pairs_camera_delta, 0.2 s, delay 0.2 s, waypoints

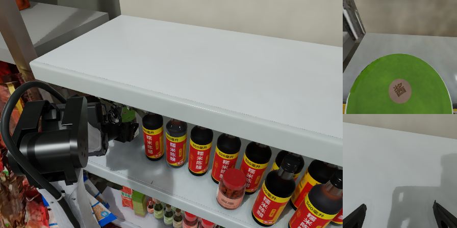R 375 -56 408, 14 -14 98, 99 9 -13, 92. L -157 34 824, 36 -20 91, 92 22 -32, 71. Camera 638, 0 -77 -64

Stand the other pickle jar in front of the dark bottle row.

R: position x=+0 y=+0 z=+0 rotation rx=+0.1 ry=+0.0 rz=-0.1 | L: position x=-11 y=+16 z=-70 rotation rx=+5.5 ry=+1.1 rz=+2.1 grip=-41
